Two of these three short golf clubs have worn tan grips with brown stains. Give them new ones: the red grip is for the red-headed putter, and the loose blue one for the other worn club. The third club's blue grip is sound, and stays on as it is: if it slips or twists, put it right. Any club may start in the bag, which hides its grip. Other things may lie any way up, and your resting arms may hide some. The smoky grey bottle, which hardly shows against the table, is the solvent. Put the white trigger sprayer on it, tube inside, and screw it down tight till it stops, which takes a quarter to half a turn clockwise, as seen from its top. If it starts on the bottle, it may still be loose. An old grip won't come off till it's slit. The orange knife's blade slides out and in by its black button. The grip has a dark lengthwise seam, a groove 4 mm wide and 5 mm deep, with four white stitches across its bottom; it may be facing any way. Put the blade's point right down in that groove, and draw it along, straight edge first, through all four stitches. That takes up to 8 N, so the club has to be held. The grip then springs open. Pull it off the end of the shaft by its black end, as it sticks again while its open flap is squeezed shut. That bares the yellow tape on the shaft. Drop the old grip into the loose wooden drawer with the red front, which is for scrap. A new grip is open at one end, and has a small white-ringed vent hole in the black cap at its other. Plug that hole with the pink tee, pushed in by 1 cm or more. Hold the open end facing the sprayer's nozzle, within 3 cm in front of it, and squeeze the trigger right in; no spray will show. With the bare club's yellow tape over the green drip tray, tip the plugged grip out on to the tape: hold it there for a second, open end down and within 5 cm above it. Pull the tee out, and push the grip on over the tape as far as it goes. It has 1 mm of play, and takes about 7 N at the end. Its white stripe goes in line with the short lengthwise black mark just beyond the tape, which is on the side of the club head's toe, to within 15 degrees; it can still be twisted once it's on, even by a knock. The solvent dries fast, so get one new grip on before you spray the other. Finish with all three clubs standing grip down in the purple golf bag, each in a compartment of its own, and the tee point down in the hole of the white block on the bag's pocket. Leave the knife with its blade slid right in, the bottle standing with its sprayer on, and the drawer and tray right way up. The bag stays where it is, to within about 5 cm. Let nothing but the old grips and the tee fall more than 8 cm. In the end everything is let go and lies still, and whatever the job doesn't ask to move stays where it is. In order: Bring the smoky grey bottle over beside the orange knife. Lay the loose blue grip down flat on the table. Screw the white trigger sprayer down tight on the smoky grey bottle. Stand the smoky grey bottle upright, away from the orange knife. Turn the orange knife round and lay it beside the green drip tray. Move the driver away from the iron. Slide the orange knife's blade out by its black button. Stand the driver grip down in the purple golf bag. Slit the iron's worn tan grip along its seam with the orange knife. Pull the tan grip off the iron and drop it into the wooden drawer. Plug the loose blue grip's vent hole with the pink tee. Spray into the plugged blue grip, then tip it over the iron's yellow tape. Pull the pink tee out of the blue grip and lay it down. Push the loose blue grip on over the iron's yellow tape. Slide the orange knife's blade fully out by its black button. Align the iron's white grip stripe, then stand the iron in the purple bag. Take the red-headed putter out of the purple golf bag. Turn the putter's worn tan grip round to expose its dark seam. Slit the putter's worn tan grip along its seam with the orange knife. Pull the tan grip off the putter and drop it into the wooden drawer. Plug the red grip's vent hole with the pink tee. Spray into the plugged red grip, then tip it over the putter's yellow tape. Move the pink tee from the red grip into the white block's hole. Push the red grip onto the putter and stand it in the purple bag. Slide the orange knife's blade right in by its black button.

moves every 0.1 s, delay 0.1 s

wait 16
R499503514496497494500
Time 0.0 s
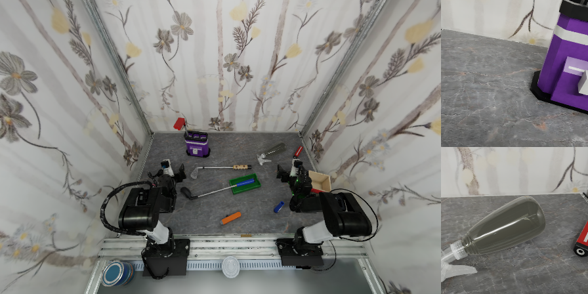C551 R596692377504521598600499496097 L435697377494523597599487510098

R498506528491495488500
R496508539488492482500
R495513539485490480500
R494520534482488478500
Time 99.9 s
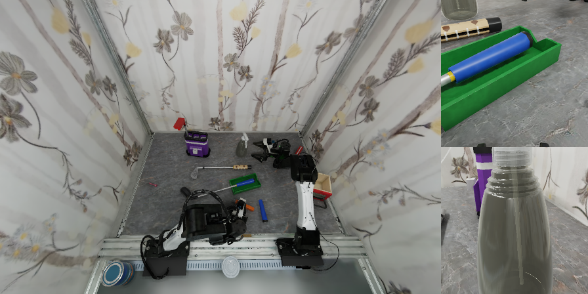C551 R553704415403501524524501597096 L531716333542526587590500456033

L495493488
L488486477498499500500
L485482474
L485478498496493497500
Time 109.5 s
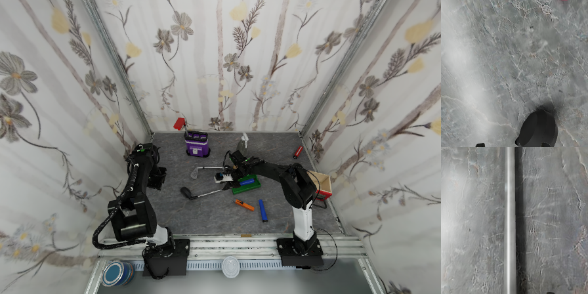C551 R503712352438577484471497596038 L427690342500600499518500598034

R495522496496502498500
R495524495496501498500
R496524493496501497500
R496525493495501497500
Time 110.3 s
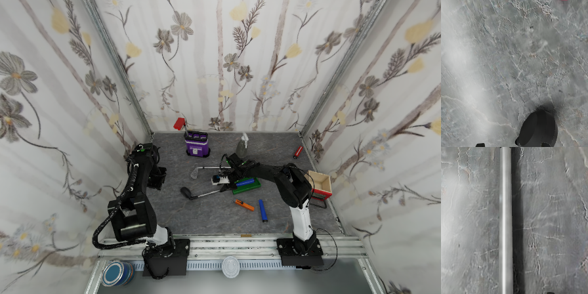C551 R499716352438577485472496596038 L427690342500600499518500598034

R502516495496501497500
R502516494495501497500
R502516494495500497500
R502516494495500497500
R502516494495500497500
R502516494495500497500
R502516494495500497500
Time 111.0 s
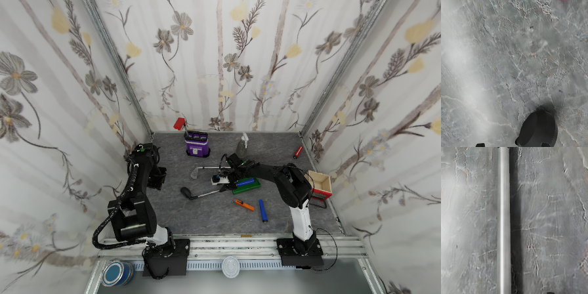C551 R499717352438577485472497596038 L427690342500600499518500598034

R502513494496500498500
R501507496
R500501497
R500500498
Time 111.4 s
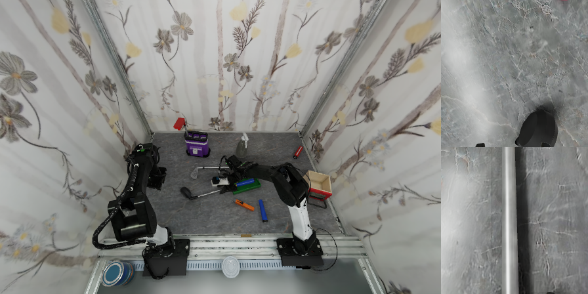C551 R500720351440578483472500596038 L427690342500600499518500598034

R500500498
R500500497
R500500497
R500500497
R500500497
R500500498
R500500498
R500500498
R501500498499500500463
R500500498499500500463
R500500498499500500485
R501500499500500500491
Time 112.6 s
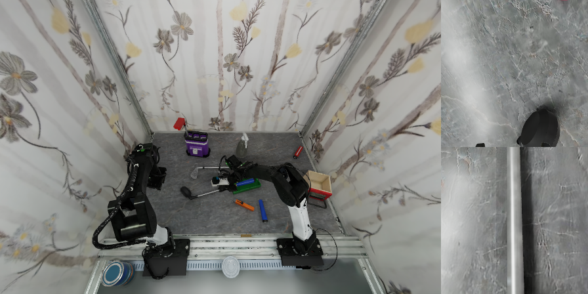C551 R500720351440578482472500596011 L427690342500600499518500598034

R501500499500500500490
R500500499500500500490
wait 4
R497486500500502499490
R493472502500503499490
R482469504501506497490
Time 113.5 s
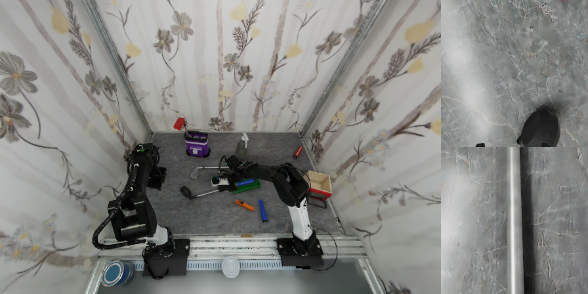C551 R499720350440578482473502596011 L427690342500600499518500598034

R472469507503508497490
R464472509505511497490
R462478510505513498490
R463483511505515498490
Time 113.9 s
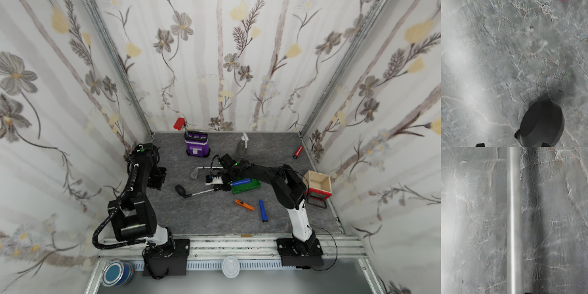C551 R489713349442580487479501598011 L427690342500600499518500598034

R463488511504516498490
R463489511504516499490
R461485512505516501490
R463484508505516503490
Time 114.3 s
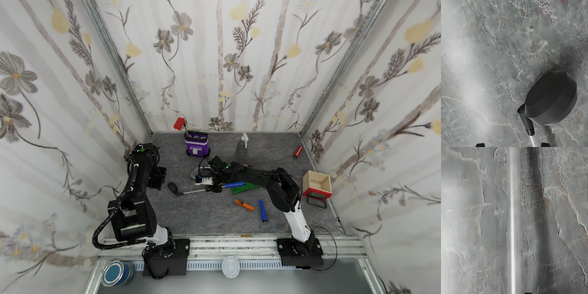C551 R479712348445583494491501600011 L427690342500600499518500598034

R464484505505516505490
R468488499505516506490
R469491496505516507490
R474495490504515509490
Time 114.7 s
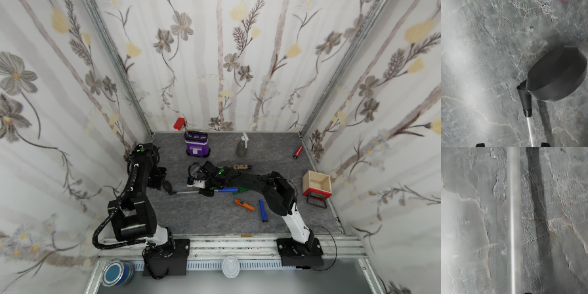C551 R470711343444583501503500600011 L427690342500600499518500598034

R479499485503515509490
R484497484503514510490
R484488488504513512490
R489483491504511511490
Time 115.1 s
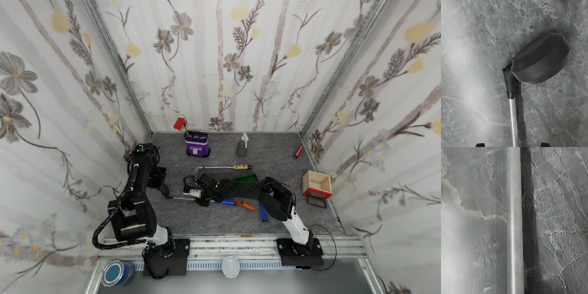C551 R467719334443582507514502599011 L427690342500600499518500598034

R490485499504508510490
R491486505504506508490
R492488509504505507490
R492489510504504507490
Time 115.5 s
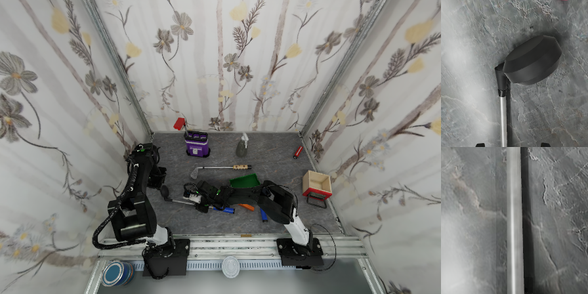C551 R466721331440580509518503598011 L427690342500600499518500598034

R493489511505503506490
R493491511505503505490
R493493511505503505490
R493496511504503505490
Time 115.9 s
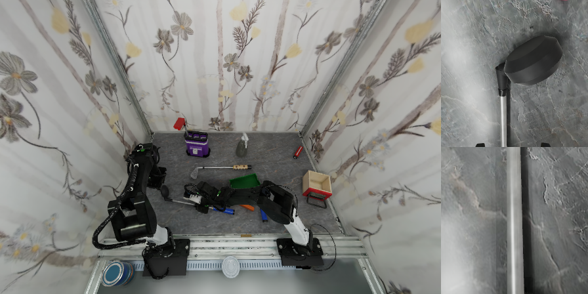C551 R466721331439579509519503598011 L427690342500600499518500598034

R493497511504502505490
R492496510504502504490
R493496510504502504490
R493495510504502504490
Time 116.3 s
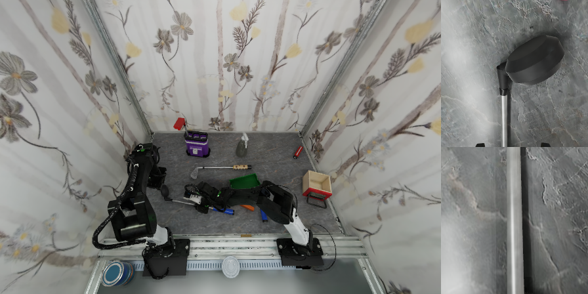C551 R466722331439578510519503598011 L427690342500600499518500598034

R493496510504502504490
R494495510504502504490
R494495510504502503490
R494496510504502503490
R494495510504502503490
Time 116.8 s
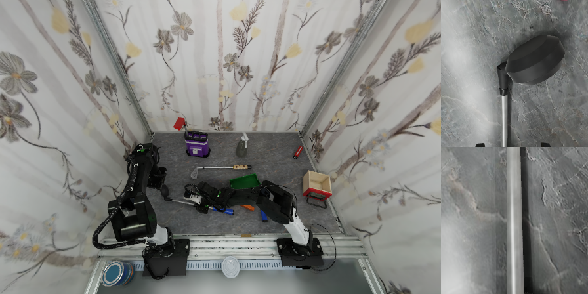C551 R466722331438578510519503598011 L427690342500600499518500598034

R494495510504502503490
R494495510504502503490
R494496510504502503490
R494496510504502503490
R494495509504502503490
R494496509503502503490
R494496508503501503490
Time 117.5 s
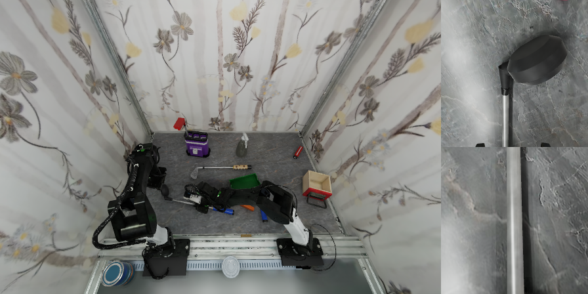C551 R466722331439578511520502598011 L427690342500600499518500598034

R494496508503501503490
R494496508503501503490
R494495508503501503490
R494495508503501503490
R494495508503501503490
R494495508503501503490
R494496508503501503490
R494496507503501503490
R494496507503501503490
R495496506503501503490
R495496506502501503490
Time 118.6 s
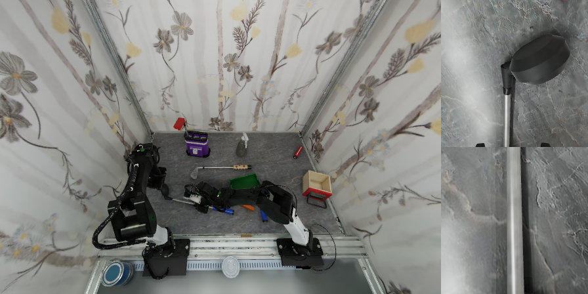C551 R466722332438578512520501598011 L427690342500600499518500598034

R495496505502500503490
R495496505502500503490
R495495505502500503490
R495496505502500503490
R495496505502500503490
R495496505502500503490
R495496505502500503490
R495496505502500503490
R495496504
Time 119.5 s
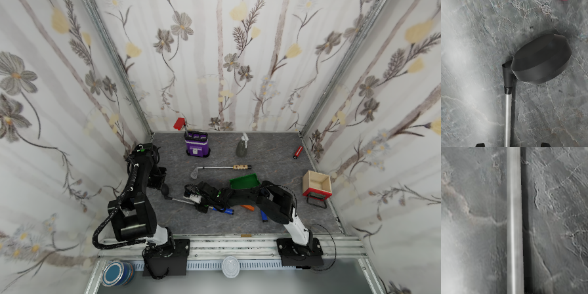C551 R465722332438577513521501598011 L427690342500600499518500598034

R496496503
R497496502
R498496501
R498496501
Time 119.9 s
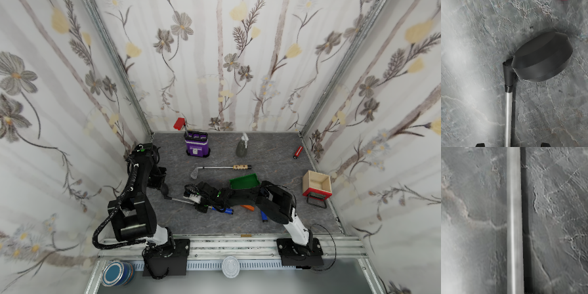C551 R465722332437577513521500598011 L427690342500600499518500598034

R498496501
R498496501
R498496501
R498497501
R499496502
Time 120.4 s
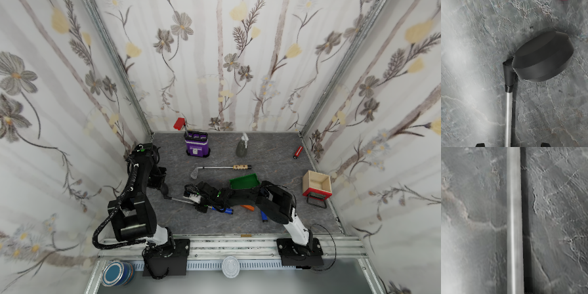C551 R465722332437577513521500598011 L427690342500600499518500598034

R499497502
R499497501
R498497500
R498497501
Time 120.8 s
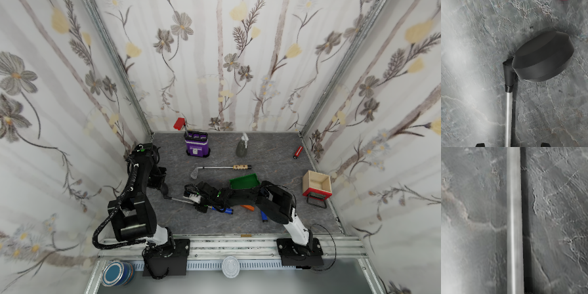C551 R465721333437576513521500598011 L427690342500600499518500598034

R499497501
R499497501
R499497501
R499497501
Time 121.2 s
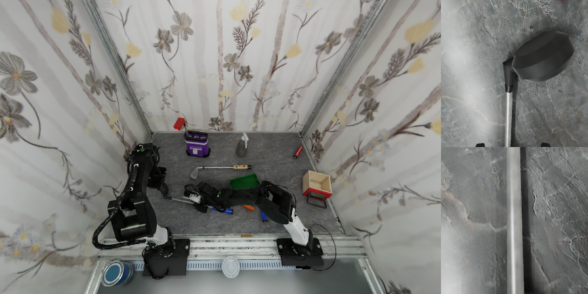C551 R464721333437576513521500598011 L427690342500600499518500598034

R499497501
R499497500
R499497500
R499497500
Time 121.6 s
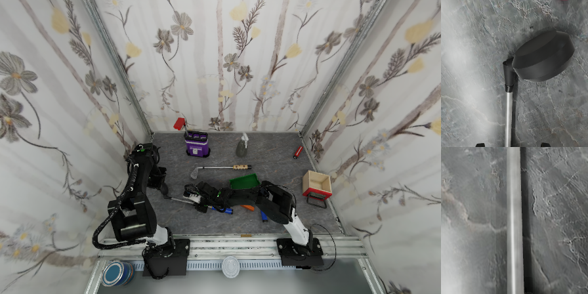C551 R464721333437576513521500598011 L427690342500600499518500598034

R499497500
R499498501
R500498500
R500498500
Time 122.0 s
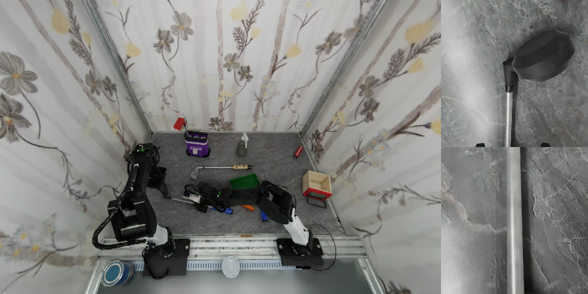C551 R464721333437576513521500598011 L427690342500600499518500598034

R499498500500500500526
R500498500500500500526
R500498500500500500521
R502500500
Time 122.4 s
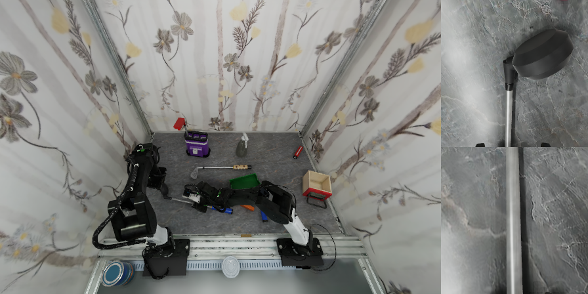C551 R463720333435575514521500598035 L427690342500600499518500598034

R503501499
R504502499
R504502498
R504502498
R512490496499499497500
R521478495500499496500
R528468494500499496500
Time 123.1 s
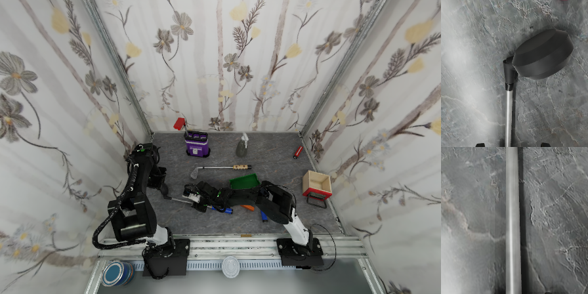C551 R464720333435575514520499598035 L427690342500600499518500598034

R536465495503496493500
R540469499506493491500
R545485501508489485500
R549499501509486481500
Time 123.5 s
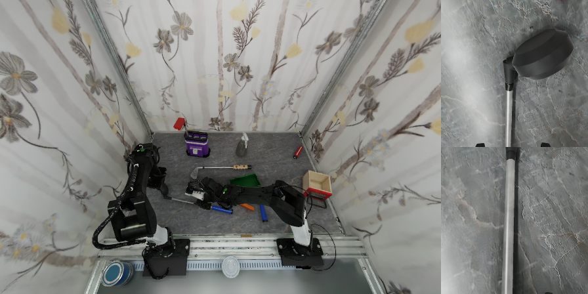C551 R471707334435574516515492599035 L427690342500600499518500598034

R551506500510484478500
R553506498510482477500
R553502496510481478500
R553499495510480478500
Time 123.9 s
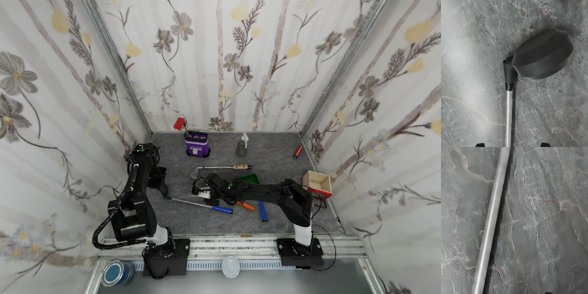C551 R482708336446582516497479598035 L427690342500600499518500598034

R554498494509479478500
R555498493508479478500
R557499491506478478500
R558499490505478477500
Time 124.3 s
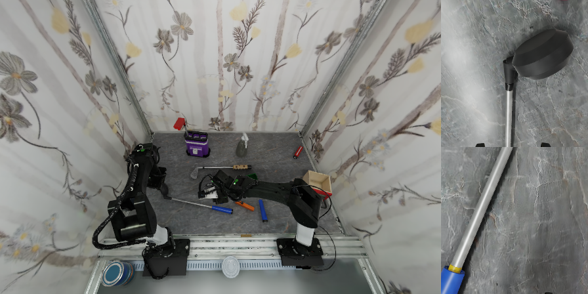C551 R493706337455588517475470592035 L427690342500600499518500598034

R558499488504477478473
R558498486503476478473
R559498483502476478485
R559497482501476478500
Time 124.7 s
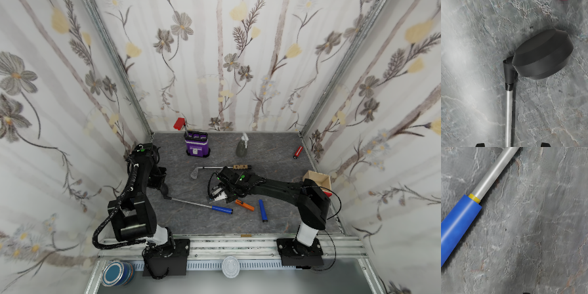C551 R505704337466593516452468582007 L427690342500600499518500598034

R560496480499475478500
R560496479498475478500
R561495477497475478500
R561495475496474478500
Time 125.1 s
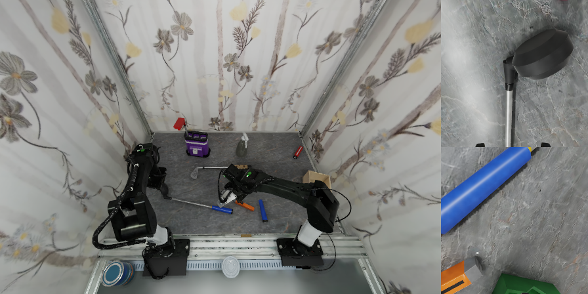C551 R516701336476596513431473567007 L427690342500600499518500598034

R554496475495478481500
R548497477494482483500
R540499478493487486500 L515502500
R535500479493491487500 L529503500
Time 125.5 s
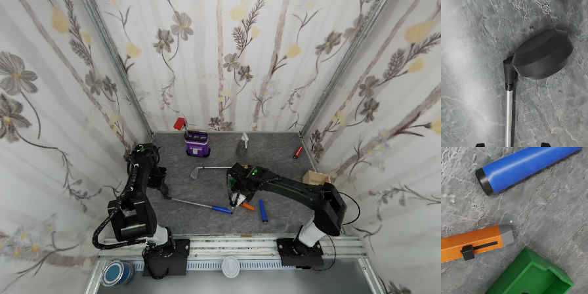C551 R525699334484598511417481552007 L427690342500600499518500598034

R531500480494493489500 L538504500
R529499481494495490500 L542505495
R528499482494496491500 L542506492499497500500
R527499483494497491500 L539506490499496500500
